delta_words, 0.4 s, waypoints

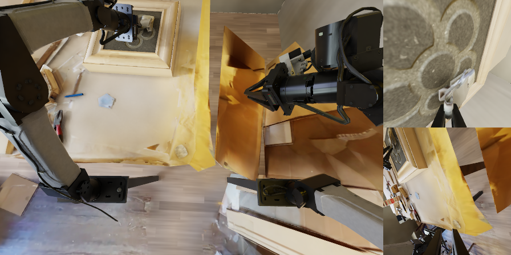R 150 384 194, -57 76 31, 65 65 -38, 15. L -197 482 510, 27 75 61, 12 -65 75, 9. Camera 564, -1 97 26, 100 1 0

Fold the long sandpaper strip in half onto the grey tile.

R right 0 tipaway 0 close 1 L left 2 up 2 near 4 tipnear 1 cw 5 tipleft 8 close 9
